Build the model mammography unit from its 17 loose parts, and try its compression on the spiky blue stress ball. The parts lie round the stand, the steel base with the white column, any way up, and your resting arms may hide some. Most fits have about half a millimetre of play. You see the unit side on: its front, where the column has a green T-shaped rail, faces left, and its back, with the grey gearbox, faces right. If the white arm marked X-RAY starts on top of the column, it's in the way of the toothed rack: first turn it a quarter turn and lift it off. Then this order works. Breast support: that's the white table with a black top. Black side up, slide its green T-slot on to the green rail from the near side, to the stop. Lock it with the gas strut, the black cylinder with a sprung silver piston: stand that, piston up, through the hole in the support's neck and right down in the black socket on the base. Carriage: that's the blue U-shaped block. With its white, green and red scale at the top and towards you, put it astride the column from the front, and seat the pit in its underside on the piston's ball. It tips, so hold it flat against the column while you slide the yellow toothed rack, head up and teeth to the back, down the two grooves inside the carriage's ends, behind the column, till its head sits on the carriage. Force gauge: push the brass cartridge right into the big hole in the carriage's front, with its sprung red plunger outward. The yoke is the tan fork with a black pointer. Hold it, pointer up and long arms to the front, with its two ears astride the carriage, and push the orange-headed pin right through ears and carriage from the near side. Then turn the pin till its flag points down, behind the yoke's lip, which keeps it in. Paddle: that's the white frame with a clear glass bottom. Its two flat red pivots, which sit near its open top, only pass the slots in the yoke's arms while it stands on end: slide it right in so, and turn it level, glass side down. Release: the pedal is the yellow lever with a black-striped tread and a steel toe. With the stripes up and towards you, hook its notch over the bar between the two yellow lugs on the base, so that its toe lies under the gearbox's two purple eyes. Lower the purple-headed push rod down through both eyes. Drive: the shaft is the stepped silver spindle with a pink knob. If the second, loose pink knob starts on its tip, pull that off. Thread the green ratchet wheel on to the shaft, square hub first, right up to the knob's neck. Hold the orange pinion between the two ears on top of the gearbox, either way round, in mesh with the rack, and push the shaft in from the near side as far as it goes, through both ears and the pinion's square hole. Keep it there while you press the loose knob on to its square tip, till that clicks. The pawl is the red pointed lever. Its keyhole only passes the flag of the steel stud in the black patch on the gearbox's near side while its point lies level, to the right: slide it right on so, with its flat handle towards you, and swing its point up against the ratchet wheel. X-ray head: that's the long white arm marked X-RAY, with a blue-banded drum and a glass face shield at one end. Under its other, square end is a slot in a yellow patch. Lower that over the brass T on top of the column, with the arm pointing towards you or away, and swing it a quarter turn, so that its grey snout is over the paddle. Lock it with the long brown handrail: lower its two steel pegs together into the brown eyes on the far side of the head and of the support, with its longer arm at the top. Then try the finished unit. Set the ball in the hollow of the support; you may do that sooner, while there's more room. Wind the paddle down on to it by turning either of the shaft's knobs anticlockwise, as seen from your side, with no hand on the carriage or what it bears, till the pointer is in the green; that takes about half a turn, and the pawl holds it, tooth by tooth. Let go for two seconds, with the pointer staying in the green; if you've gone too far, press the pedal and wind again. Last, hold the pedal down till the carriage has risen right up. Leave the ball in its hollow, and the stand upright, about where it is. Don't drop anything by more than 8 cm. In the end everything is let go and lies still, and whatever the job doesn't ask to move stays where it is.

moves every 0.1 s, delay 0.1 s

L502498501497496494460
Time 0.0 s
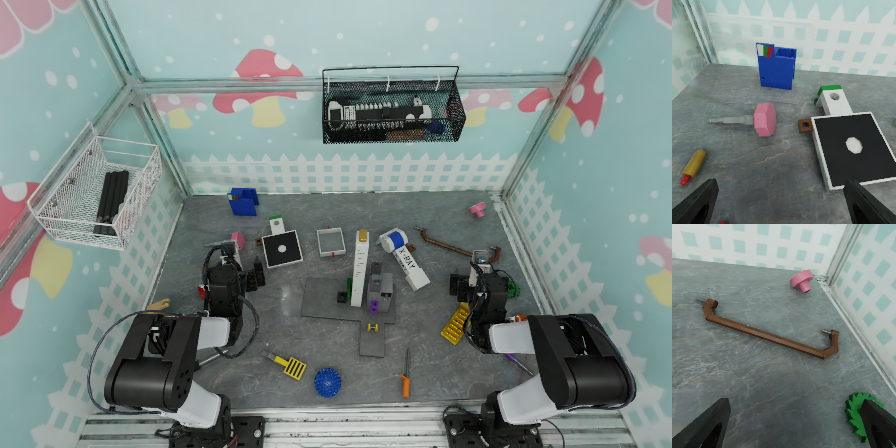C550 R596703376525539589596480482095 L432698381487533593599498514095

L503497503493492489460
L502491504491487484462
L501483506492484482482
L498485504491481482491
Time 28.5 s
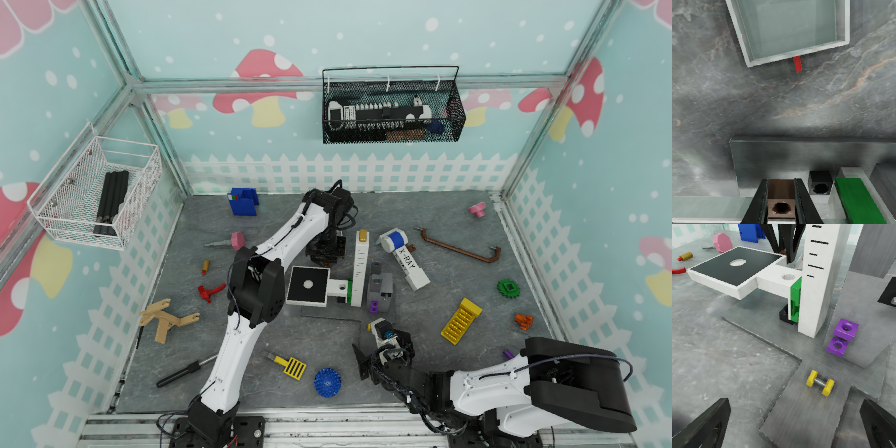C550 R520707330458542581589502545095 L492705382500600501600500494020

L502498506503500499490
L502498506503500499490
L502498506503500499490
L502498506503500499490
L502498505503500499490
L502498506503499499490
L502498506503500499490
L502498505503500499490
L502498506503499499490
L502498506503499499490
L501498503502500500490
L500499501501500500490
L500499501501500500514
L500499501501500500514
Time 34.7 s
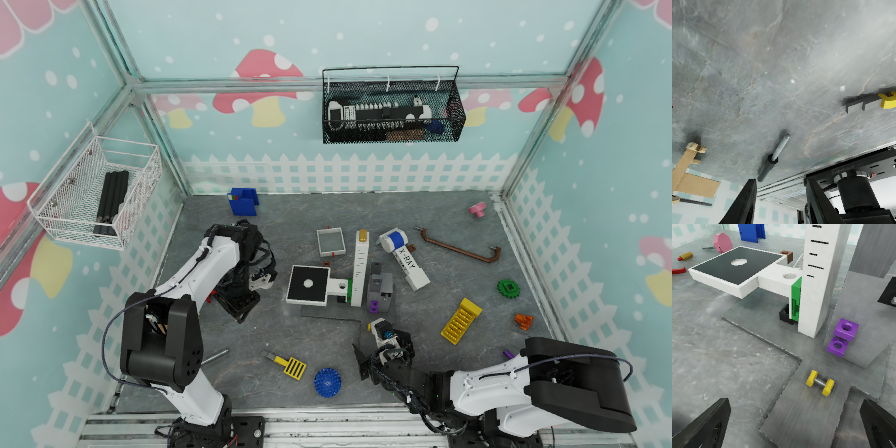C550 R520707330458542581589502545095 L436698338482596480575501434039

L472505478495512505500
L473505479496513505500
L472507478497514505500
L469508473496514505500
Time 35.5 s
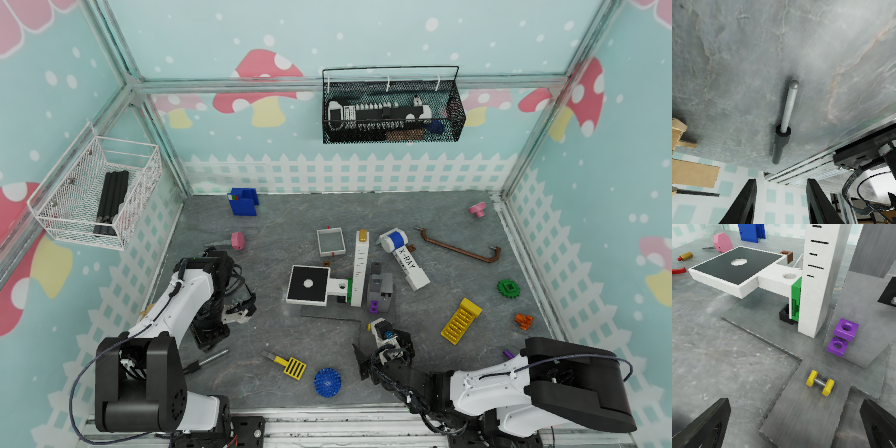C550 R520707330458542581589502545095 L420703323471593480559501419039

L488512493499505502500
L490509494499504502500
L491508495499503502500
L492508495499503501500
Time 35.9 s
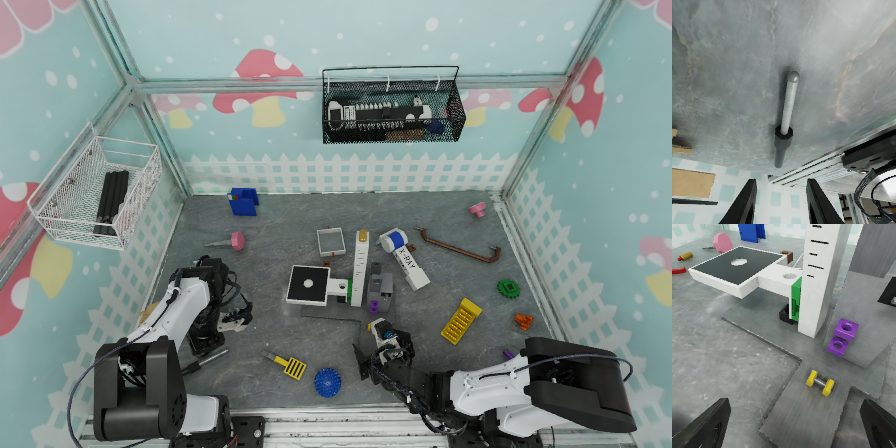C550 R520707330458542581589502545095 L417706321469593481556501417039

L492508494
L493507493
L494506495
L496504496
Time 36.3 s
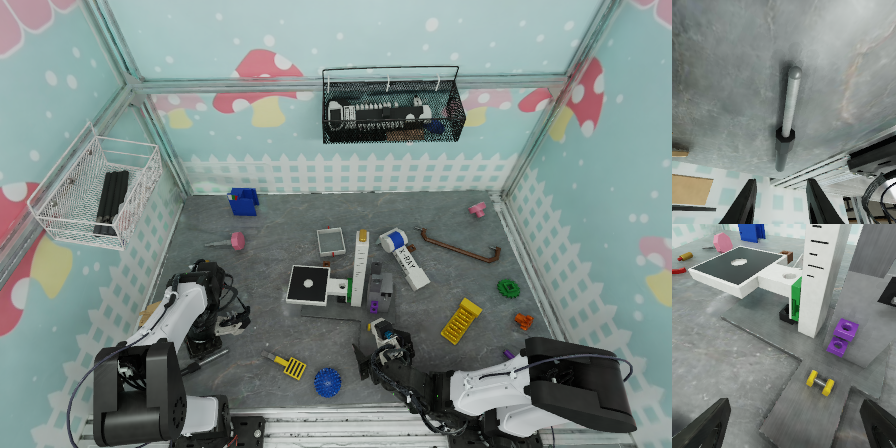C550 R520707330458542581589502545095 L416708320468593481554502416039

L497503497
L498502496
L498502495
L498502495
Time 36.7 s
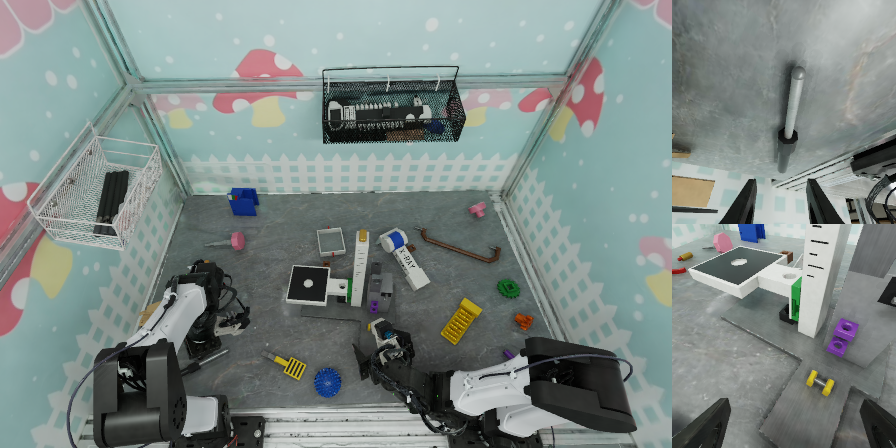C550 R520707330458542581589502545095 L415708321468593482554502416039

L498501495
L499500497
L500500498
hold
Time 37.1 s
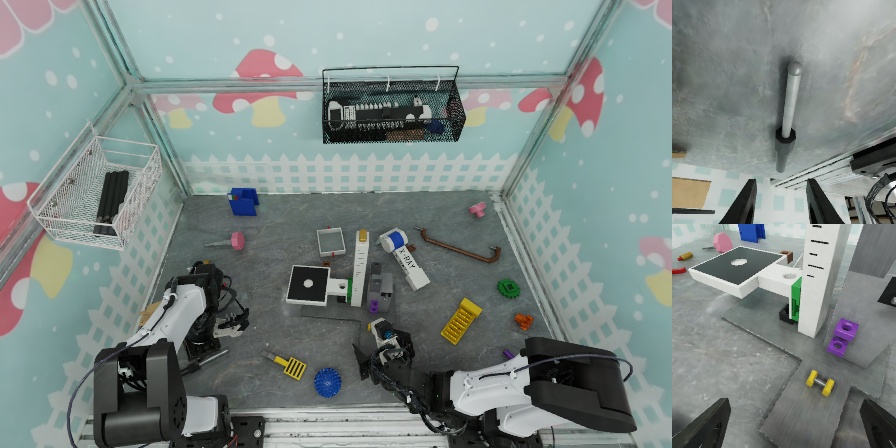C550 R520707330458542581589502545095 L415709320468593481554502416039

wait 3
L499510497500502500500
L499517496500504499500
L498521497501504499500
L498514504504503499500
L497511508505502499500
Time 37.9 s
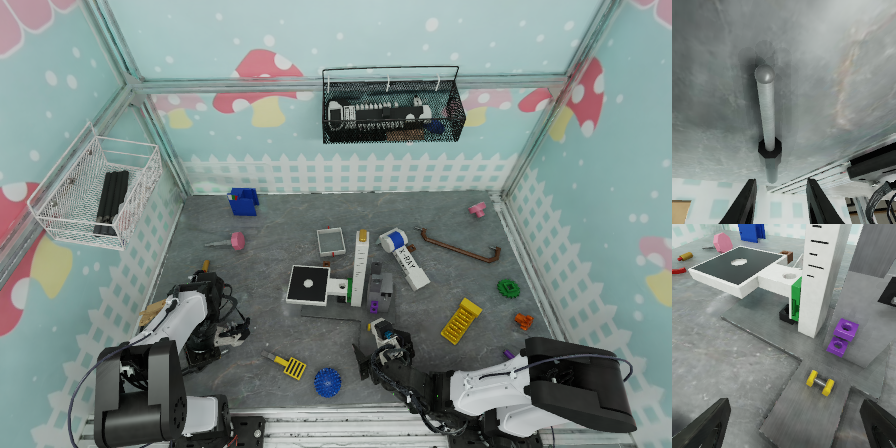C550 R520707330458542581589502545095 L415714316468592479552498414039

L496510508505502500500
L496510507504501500500
L496510506503501500500
L496507507503501500500
